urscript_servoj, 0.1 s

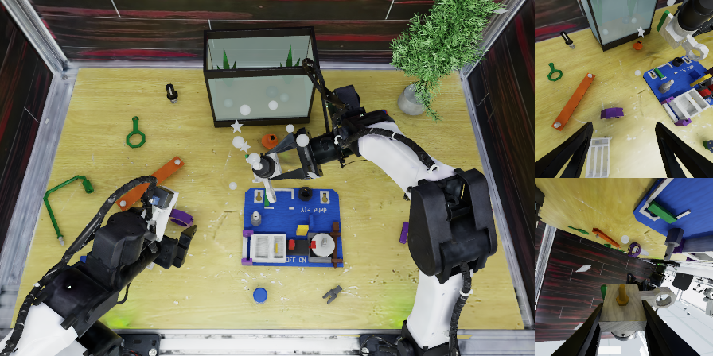R joints 17 118 86 -40 -68 89, 358 -28 148, -16 91 -37, -90 -29 -32, 48. L joints -33 45 27 -22 -5 -3, 236 172 138, 69 -33 -64, -44 -90 -1, 79. Camera 4 -5 857, 42 -1 -91, 0 -100 1
servoj([0.3008, 2.0560, 1.5025, -0.6977, -1.1793, 1.5553]) # right
rq_move(120) # right
servoj([-0.5712, 0.7831, 0.4663, -0.3820, -0.0924, -0.0605]) # left
rq_move(32) # left

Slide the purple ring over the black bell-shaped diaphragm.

rq_move(155) # right
servoj([-0.5054, 0.7953, 0.2852, -0.1669, -0.1079, -0.0924]) # left
rq_move(31) # left
